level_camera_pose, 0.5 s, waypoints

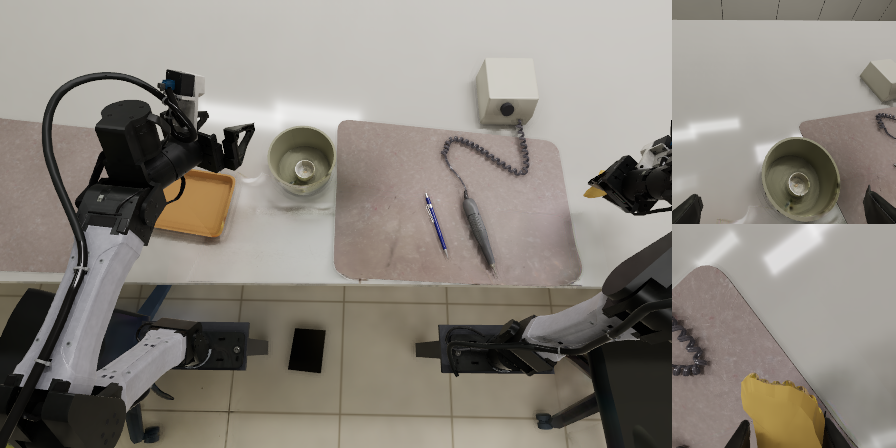R 539 767 319, -5 94 33, 75 26 -61, 38. L -190 591 365, 46 45 76, 89 -22 -41, 92. Camera 871, -1 95 30, 100 1 0
R635692330495594533575526439038 L453648341546545576589478459092

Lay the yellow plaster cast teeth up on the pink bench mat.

R587676336457561567551577462034 L475649335575515564565472430092
